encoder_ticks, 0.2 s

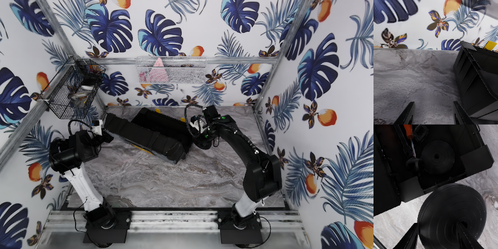R joints 21 94 83 -57 -14 -17, 341 -128 179, 25 35 -91, 67 -74 -10, 50. L joints 27 126 56 52 52 -1, 488 406 82, 88 -44 -19, -38 -88 27, 50. Camera -125 -60 894, 63 0 -78, 0 -100 0
2291,3121,2993,1402,1894,1855,50,2358,3478,2682,2634,2645,2033,50

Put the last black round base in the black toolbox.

2315,3239,3179,1399,1704,1712,30,2358,3478,2682,2634,2645,2033,50
